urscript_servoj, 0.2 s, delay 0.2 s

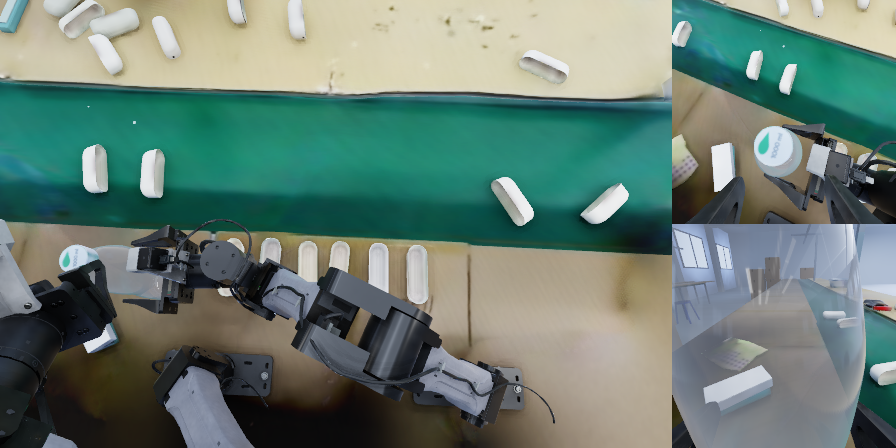R joints 67 134 74 61 -27 0, 166 352 121, -6 100 1, 100 6 -2, 91. L joints 59 43 75 -82 25 27, 135 328 294, 64 28 -71, 40 -91 0, 59. Camera 103 16 702, 27 1 -96, 5 -100 0
servoj([1.1714, 2.3336, 1.2831, 1.0672, -0.4724, 0.0065]) # right
rq_move(1) # right
servoj([1.0371, 0.7558, 1.3008, -1.4295, 0.4290, 0.4706]) # left
rq_move(90) # left

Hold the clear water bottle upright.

servoj([1.1721, 2.3336, 1.2833, 1.0670, -0.4719, 0.0051]) # right
rq_move(100) # right
rq_move(89) # left
